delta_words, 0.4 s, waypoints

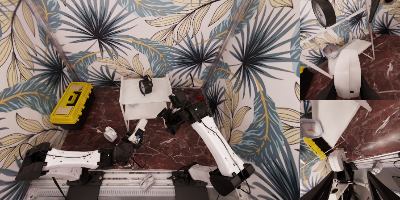R 67 596 312, -49 85 19, 63 50 -60, 73. L -60 653 308, 35 19 92, 83 38 -40, 39. Camera 889, 1 78 62, 100 -1 0

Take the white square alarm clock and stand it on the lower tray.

R right 49 down 16 away 50 tipaway 14 cw 1 tipright 4 close 1 L right 19 up 13 away 96 tipaway 9 ccw 15 tipright 7 close 19
